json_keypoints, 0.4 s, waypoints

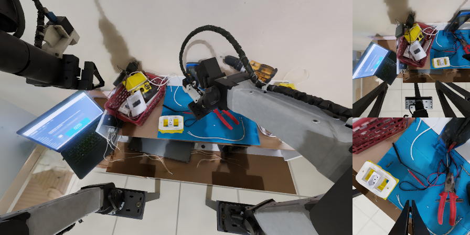R 346 -35 108, 31 27 -91, 66 -75 0, 6. L 281 277 314, 48 1 -88, -1 -100 -2, 93. Camera 54 -8 561, 48 9 -87, 11 -99 -5
{"right": {"points": [308.3, -67.2, 217.8, 337.0, -24.9, 108.4, 354.4, -44.6, 108.5]}, "left": {"points": [223.6, 275.1, 419.2, 280.4, 220.1, 312.8, 281.1, 333.2, 314.7]}}

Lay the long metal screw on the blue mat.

{"right": {"points": [332.0, -87.8, 152.7, 321.4, -84.0, 32.8, 334.7, -99.0, 32.8]}, "left": {"points": [223.5, 275.1, 419.3, 280.3, 220.0, 312.8, 281.0, 333.2, 314.7]}}
